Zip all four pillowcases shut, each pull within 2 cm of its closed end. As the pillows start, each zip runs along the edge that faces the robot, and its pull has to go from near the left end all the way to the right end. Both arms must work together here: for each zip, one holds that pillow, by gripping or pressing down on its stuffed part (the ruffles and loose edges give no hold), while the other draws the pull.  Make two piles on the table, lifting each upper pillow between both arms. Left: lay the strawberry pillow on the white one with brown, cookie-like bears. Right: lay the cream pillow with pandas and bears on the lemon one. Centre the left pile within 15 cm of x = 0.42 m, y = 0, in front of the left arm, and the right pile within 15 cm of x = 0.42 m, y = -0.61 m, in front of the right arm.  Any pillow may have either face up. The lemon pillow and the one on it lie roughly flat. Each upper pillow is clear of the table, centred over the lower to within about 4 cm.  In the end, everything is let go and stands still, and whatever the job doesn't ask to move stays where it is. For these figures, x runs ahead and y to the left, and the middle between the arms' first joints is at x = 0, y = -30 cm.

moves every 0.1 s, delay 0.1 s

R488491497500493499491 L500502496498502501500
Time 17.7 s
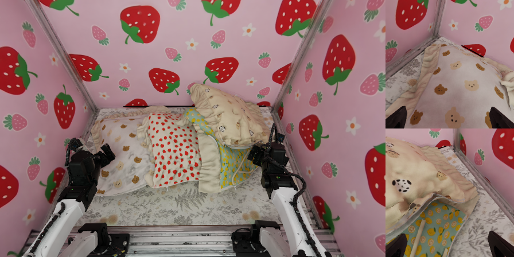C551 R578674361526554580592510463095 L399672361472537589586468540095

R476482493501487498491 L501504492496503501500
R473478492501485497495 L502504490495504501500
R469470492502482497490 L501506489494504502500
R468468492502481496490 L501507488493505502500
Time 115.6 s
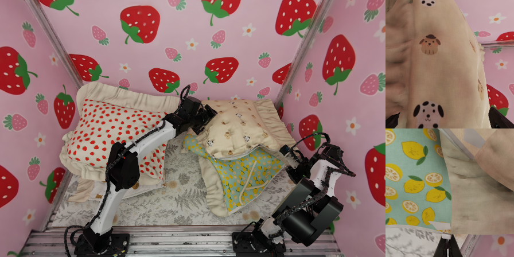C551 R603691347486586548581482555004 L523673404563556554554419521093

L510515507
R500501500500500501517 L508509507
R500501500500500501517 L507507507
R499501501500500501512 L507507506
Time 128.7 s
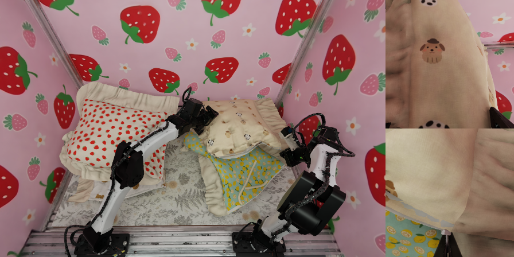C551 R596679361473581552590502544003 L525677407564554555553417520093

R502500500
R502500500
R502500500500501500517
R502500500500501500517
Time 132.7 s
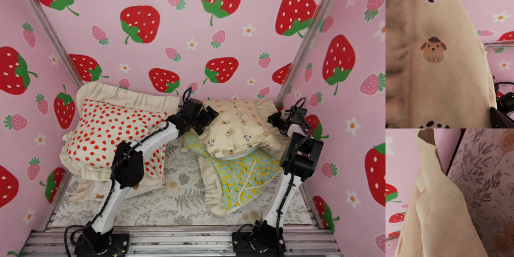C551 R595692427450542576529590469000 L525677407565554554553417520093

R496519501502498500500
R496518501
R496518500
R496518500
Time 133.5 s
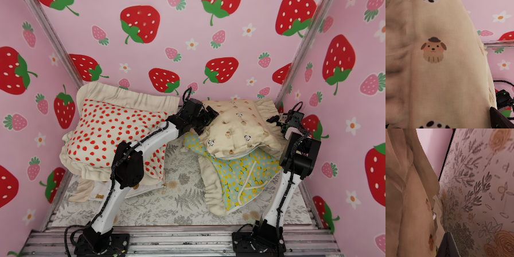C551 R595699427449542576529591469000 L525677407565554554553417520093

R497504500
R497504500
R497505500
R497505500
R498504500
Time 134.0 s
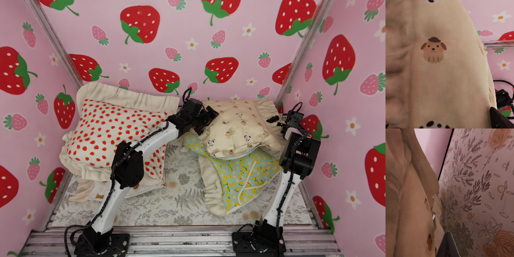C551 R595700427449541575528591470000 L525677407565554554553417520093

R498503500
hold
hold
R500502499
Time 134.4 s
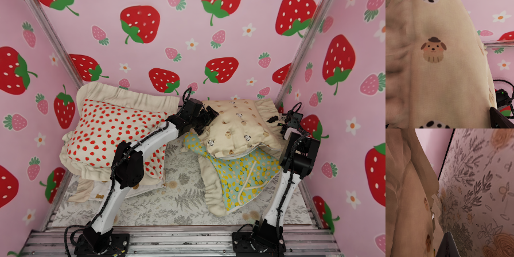C551 R594700428448540575530591471000 L525677407565554554553417520093

R500502498
R500502499
hold
hold
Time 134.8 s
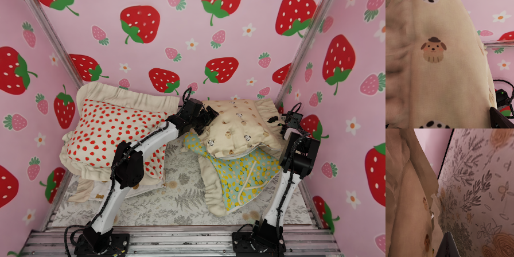C551 R594700427448541575530591471000 L525677407565554554553417520093

hold
R494501496497499505500
R487502493494498511500
R482503491491497516500
R478504489488496519500
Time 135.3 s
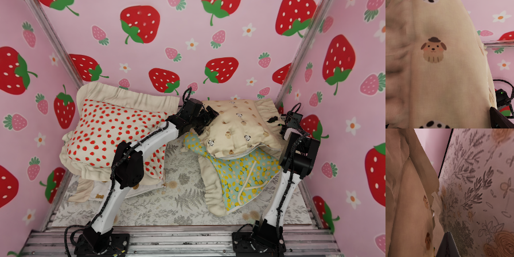C551 R593700427445539574527592471000 L525677407565554554553417520093

R478503489487496517500
R479502489488495515500
R486498492491497510500
R489496494493497508500
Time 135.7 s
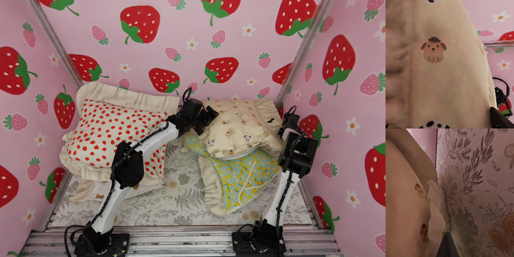C551 R586703423436538567514591461000 L525677407565554554553417520093

R491493496494497507500
R491492497495497506500
R490493497495497506500
R488494496495497506500
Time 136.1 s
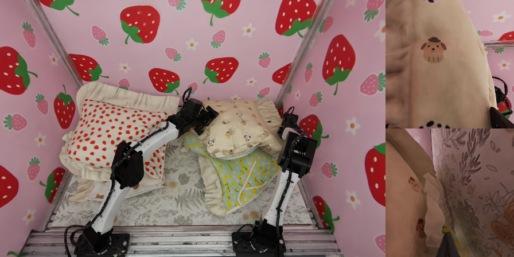C551 R585703422433539564511590458000 L525677407564554554553417520093

R486493495495496506500
R486493496495496506500
R486493496496495506500
R487492497498496505500
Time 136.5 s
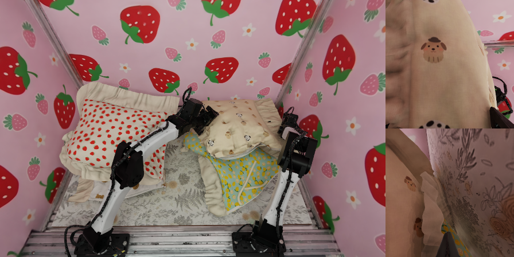C551 R584703421432540562509588454000 L525677407564554554553418520093

R487492498499496504500
R488492498499496503500
R488492499499496503500
R489492499500496503500
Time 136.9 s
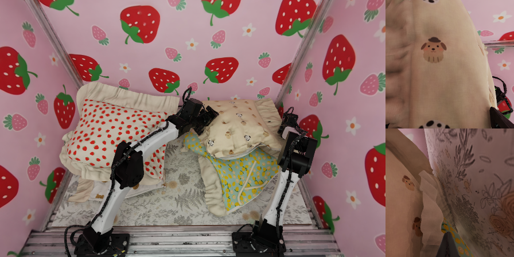C551 R584703421432540561508588452000 L525677407564554554553418520093

R490493500501497502500
R491493501502497502500
R492494501502497501500
R492494501502498501500
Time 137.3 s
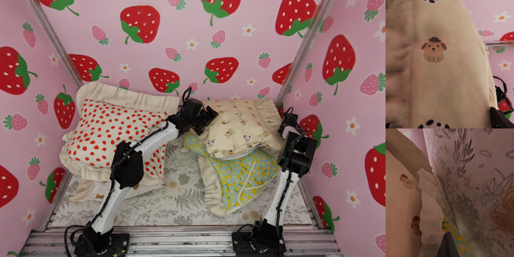C551 R583703420430539560507587451000 L524677407564555554553418521093

R492494501 L502499501
R493495501 L502499501
R490496500 L508497500501499498500
R487497498 L514495500501499497500
R487491499 L515485501502498493500
R488485500 L517477502502498490500
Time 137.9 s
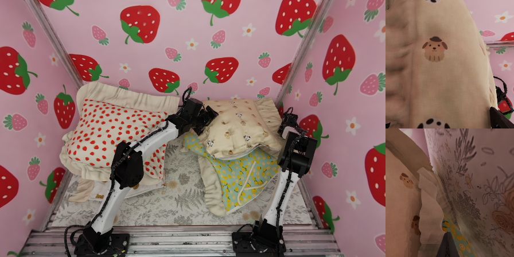C551 R583703420429538560506588452000 L524676406563556554554418522093

R489475502 L516467504504498486500
R490467502502498498500 L515456504506498483500
R488455501504497497500 L514445499509497482500
R487443500507495496500 L512434493512497482500
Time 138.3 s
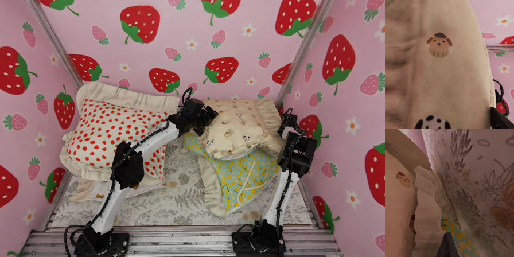C551 R581701420428538558504586450000 L525677406563556554549417528093

R486436497510494495500 L510421484515496483500
R491445497510496495500 L514421486516498484500
R496457498508498496500 L518422491517500483500
R500469499507499497500 L522424497517502482500
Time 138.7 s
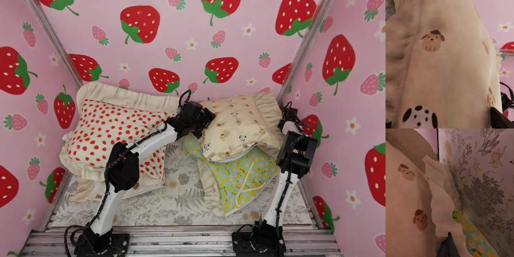C551 R578691419426537556508588453000 L522676403558557558549419531094

R501475500506500497500 L522424498517504481500
R501475501506500497500 L523424498516504482500
R501475501506500497500 L523424498516504481500
R501477501505500497500 L522425498516504482500
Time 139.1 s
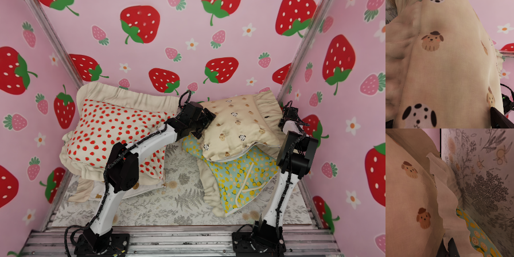C551 R577690419426536556508588454000 L522676402558557558549418532094

R501481501505500497500 L522427499516505482500
R501486502504500498500 L522431501517505483500
R498476498505498498500 L520422493519503483500
R498477498505498498500 L520422493519503483500
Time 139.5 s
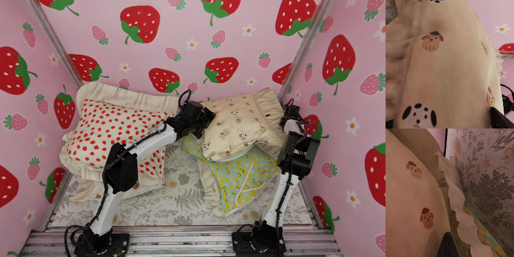C551 R578687418426536557510589456000 L522674401558557559547418532094

R498477499505498498500 L520423495519503483500
R498480501505499498500 L520426501519504483500
R495472497506497498500 L517421496521502482500
R495476497505498499500 L518423496520502483500
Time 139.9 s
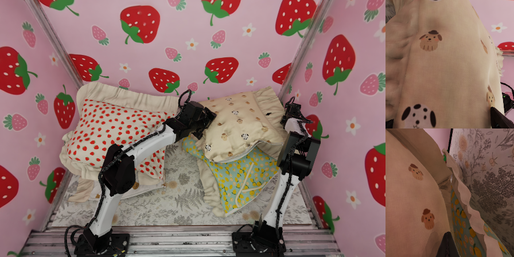C551 R577684418425536556511590458000 L522671398557556560547418531094

R496477498505498499500 L518424498520502483500
R497480500504499499500 L518426504520503482500
R494472497505497499500 L516420497521502482500
R494475497505497499500 L516422497521502482500
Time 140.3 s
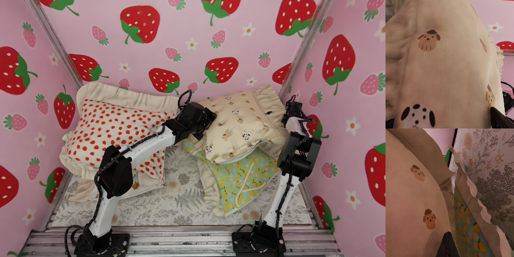C551 R577681417425535556512591460000 L522668396557555561547417531094

R495476498505497499500 L516422499520502482500
R496480499504498499500 L516426505520502482500
R496487499503499499500 L516430508519503482500
R496490499 L516432508519503483500
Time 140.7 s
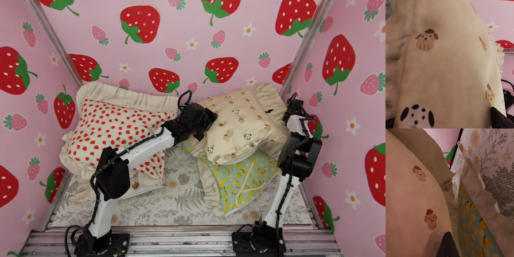C551 R577677417424534556513592462000 L522666393557554563547417529094

R496490499 L516433508519503483500
R496491499 L516433508519503483500
R496490499 L516433508519503483500
R491490490504497494500 L515430494522501486500
R491490490504497493500 L515429494522501486500
R487490483506495488500 L514426481524500488500
R489492487505496490500 L516429488523501487500
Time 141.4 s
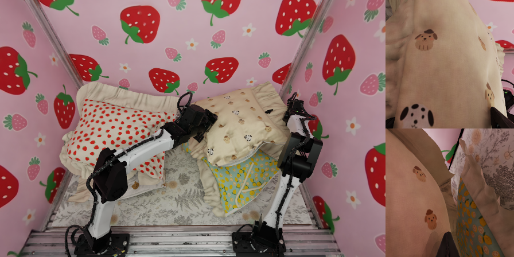C551 R576675415424535555517592465000 L521664391555553565548417528095

R489497488502497492500 L517434492521502487500
R484500483502496492500 L517438486522503488500
R479504475503495492500 L515440475523502490500
R479502476502496494500 L516440476522503489500
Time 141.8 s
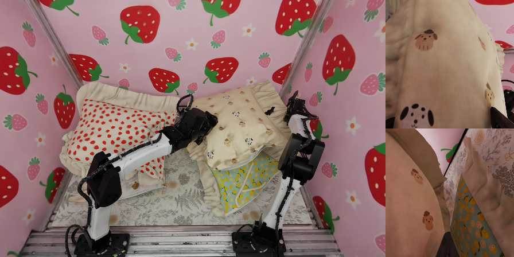C551 R575674412426538555525592470000 L520662385550551569551417524095

R477497475505495497500 L516437473522503488500
R475496473507495500500 L516439472522503486500
R476499476505495501500 L517443476520503485500
R475498476505495503500 L518445475520503485500
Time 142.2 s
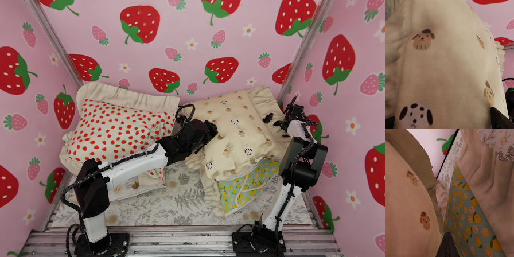C551 R571676403426539555529592473000 L517661373545551573557420520095

R474496475507494504500 L518446475519503485500
R475500475505494505500 L516455479517503485500
R478501481505494506500 L516461486514502485500
R483503490504495505500 L517471498511502484500
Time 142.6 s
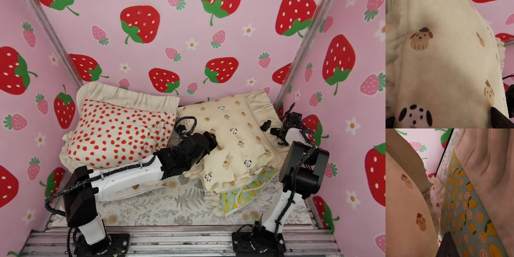C551 R568678396425537555529593476000 L514662363542549576562423516095

R486507493503495504500 L516480505508501485500
R488508495502496504500 L514486507506500486500
R489510495502496504500 L512492508504500488500
R489509495500496505500 L512488508504500488500
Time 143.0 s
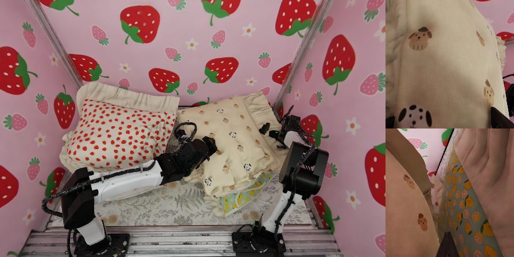C551 R567681395425536555530593480000 L514665361542549577561423516095

R490510495499496505500 L511493509504500490500
R491511496499496505500 L510495509503500491500
R491514495498497506500 L509499509503500493500
R492514495498497506500 L510496510503500493500
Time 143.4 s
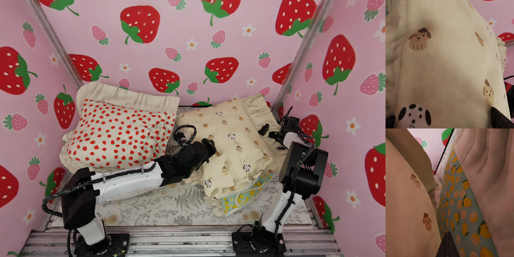C551 R566682395424536555531593482000 L513668360541550576560422519095

R493513495497498506500 L509497510503500494500
R494513496497498506500 L509499510503500494500
R494515496497498506500 L509502510503500495500
R495517495496498506500 L508504510502499495500
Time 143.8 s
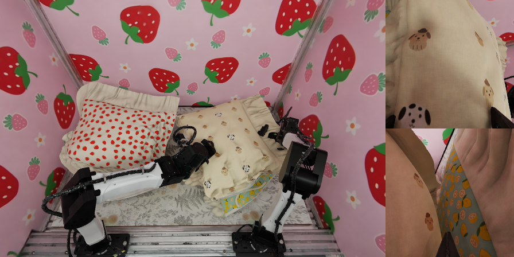C551 R566683395424534555530594485000 L513669360541550576559422519095

R495519495495499506500 L507506510501499496500
R495521494494499505500 L506509510501499496500
R496522494494499504500 L506511510500499496500
R496523494493500504500 L506510510500499496500
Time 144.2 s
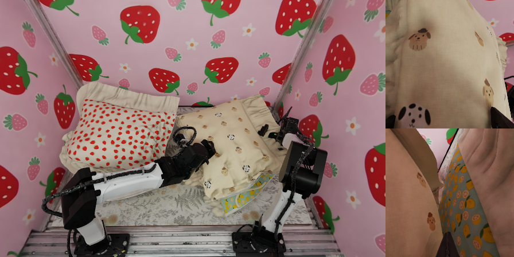C551 R566682395422532555529595487000 L513669360541550576559422519095

R497523494493500504500 L506510510500499496500
R497523494492500504500 L506510510500499496500
R497524494492500504500 L506510510500499496500
R497524494492500504500 L506510510500499496500
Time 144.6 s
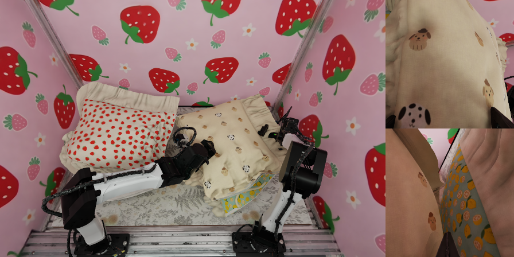C551 R565682395422530554529595488000 L513669360541550577559422519095

R498524494492501503500 L506510510500499496500
R498524494491501502500 L506510510500499496500
R499524494491501501500 L506510510500500496500
R499525494491502501500 L506510510500500496500
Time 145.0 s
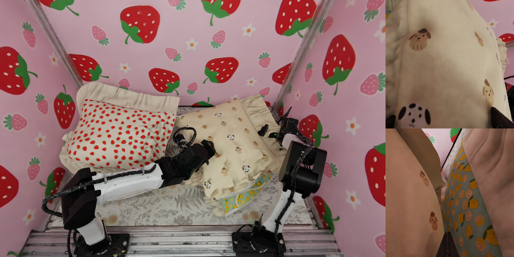C551 R565682395421529554527596489000 L513669360541549577559422519095

R502517497492502501500 L503506506500500497500
R505509500492503501500 L500501501500500497500
R513506503494507500500 L495498496
R521503508497511499500 L491496491500500499500
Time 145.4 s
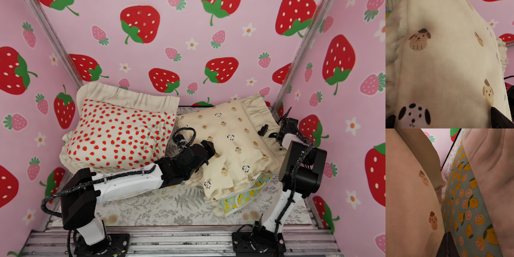C551 R565682394420529553526596488000 L513670359541549577559421519095

R530493509500515498500 L490486486
R538484508503518496500 L489476486501499500500
R540462504503520495500 L488458486502497498500
R542445500503521494500 L487441487504494496500
